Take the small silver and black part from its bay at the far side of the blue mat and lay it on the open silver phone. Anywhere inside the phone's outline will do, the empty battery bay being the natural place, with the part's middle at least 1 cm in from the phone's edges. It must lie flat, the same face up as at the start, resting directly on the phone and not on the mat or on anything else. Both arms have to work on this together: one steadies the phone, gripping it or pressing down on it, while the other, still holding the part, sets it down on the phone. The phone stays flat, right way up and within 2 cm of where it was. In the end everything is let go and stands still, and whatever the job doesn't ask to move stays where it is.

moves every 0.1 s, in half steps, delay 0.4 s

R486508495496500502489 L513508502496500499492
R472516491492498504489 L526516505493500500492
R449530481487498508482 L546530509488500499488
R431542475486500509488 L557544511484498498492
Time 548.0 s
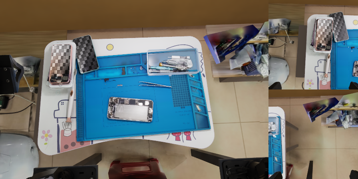C577 R607591290497588547600500505092 L429594281496589545600500509092

R438538473487502508493 L547544511486494499500
R440532470490506507488 L546544512487492500492
R441526472494508505488 L545542514492490501492
R435532470494506505494 L554544518492490501500
R432534474495508506488 L555546520489490502492
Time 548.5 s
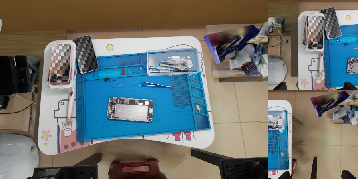C577 R598597289492591540599505510070 L438598282500592540600498503077

R433534476495510506488 L556546522490490503492
R433532479495510506493 L554548521490490503500
R432532481494510508488 L555548520492490501492
R432534481494510508488 L557548521492488501492
R432536481494510508494 L557548521490490503495
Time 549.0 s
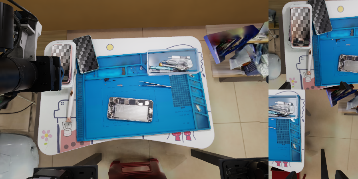C577 R584605283487594531599509512050 L451606284501595532600498502064

R429540481494510508488 L558548519490490503492
R428542483492510507488 L558548519490490503492
R426544484490510507493 L558548519490490503500
R425544486490508507488 L560546520490492503492
R426546484490508507488 L560544520492492501492
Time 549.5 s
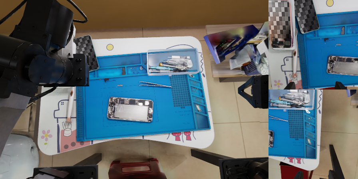C577 R568613277483595524598515512033 L464615287502597525600497502053

R423544482491506508494 L563538523494494501495
R423544479488506509488 L563532526496494499492
R429540481487506510488 L560528523494494498492
R436534484487506510500 L551524519494494498500
R451526485490504510500 L540518513494494498500
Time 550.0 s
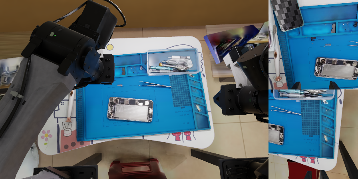C577 R554622272480596518598518510012 L477626290501599515600498503039

R456520485490502510500 L534512508494496498500
R463518482488502509500 L531510506494496498500
R465518483487500508500 L528510503491498498500
R470518483488500506500 L524510501491498498500
R473516482488500506500 L520510500491498498500
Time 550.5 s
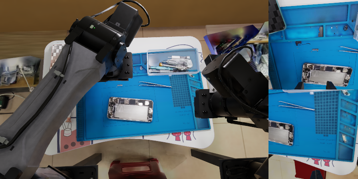C577 R543628270477596514597522508000 L487633293501599511600499504032

R478512483491500506500 L515508496493498500500
R478514483488498506500 L516508495490498500500
R479516481485498506500 L518508496488498499500
R480516483485498506500 L516508495487498500500
R485512484488498506500 L507506488489498502500
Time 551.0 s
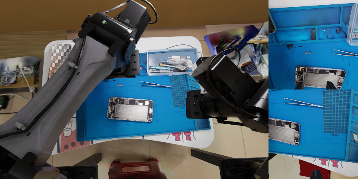C577 R538631269474596510596526506000 L492635295503600509600497504032

R489508484490498503500 L500504483489498504500
R492508487492498501500 L499500482489500504500
R494508488492500501500 L499500482489500504500
R494506488492500501500 L498502483490500503500
R494504488493500502500 L496504482489500504500
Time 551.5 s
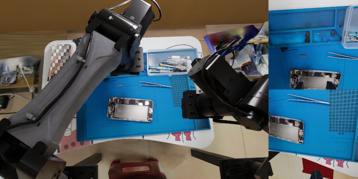C577 R535632269471595507596529506000 L494636297504600508600495505032

R496506489494498501500 L496504482489500504500
R496506489494498501500 L496504482491500506500
R496506489494498501500 L496504482491500506500
R496506489494498501500 L496504482491500506500
R496506489494498501500 L496504482489500504500
R496506489 L496504482489498504500
R497504490 L498504486492498504500
R498502493 L498502489493498502500
R499502494 L498502489493500502500
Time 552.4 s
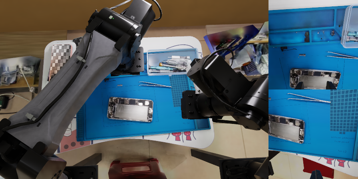C577 R535632268470595505595529506000 L495635297504600507600496505032

R501502496 L498500489493500502500
R501502496 L498502489493500502500
R501502496 L497502490495500504500
L497502490
L497502490495500504500
L498502489493500502500
L498502489493500502500
L498502489493500502500
L497502490493500502500
R498502499498504499500 L500504493492488501500
R496504499497506498500 L504506495491478498500
R490508500497508498500 L507510500490462497500
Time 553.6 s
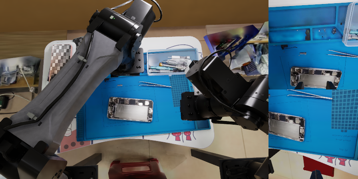C577 R534633267470595504595529506000 L494636296504600506600496505032

R486512502495510496500 L512514504488452496500
R478514503497512498500 L516520512488446496500
R471514508498514499500 L519524515486442495500
R466514512500516500500 L521528516486440495500
R464512515500516500500 L521528516488438493500
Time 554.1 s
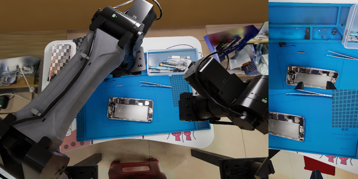C577 R534635266472596502596528502000 L496637297504600503598495518032

R462510517503516500500 L521530519488438493500
R461508518504516501500 L523530523489438492500
R460506520504516501500 L527530528492438491500
R461506521504518501500 L527532528492438491500
R460508523504518501500 L525534529492436491500
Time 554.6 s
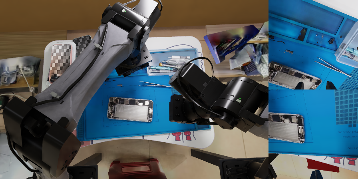C577 R530640264475597498597525495000 L500642299507600498588495546032

R463508522506518499500 L524534531493436490500
R463508522506516499500 L521536529493438490500
R467508523506516499500 L517534528494444491500
R473504525507514500500 L512530524495452494500
R479502524508512499500 L505532519494456495500
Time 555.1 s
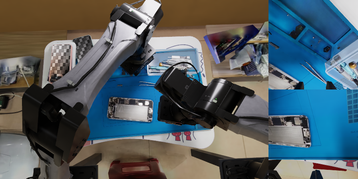C577 R523645264476597496596523486000 L505648302511599495567497574032

R479498524508512499500 L502532514491458496500
R480498523508510499500 L499532512491458496500
R485496524508508499500 L496530509492466497500
R486498522507510498500 L494532505492468497500
R485500524507512498500 L494532505492466497500
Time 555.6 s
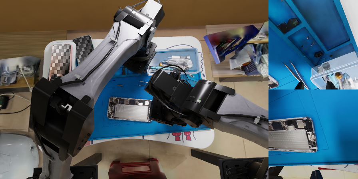C577 R519649264477597495595522479000 L509652306517599496543496590032

R486498522507510498500 L494528505492472497500
R489496522507510498500 L494522505494480498500
R491492521507510498500 L494520505496488499500
R491490521508508496500 L490520503494492501500
R494492521510506497500 L490520500494494501500
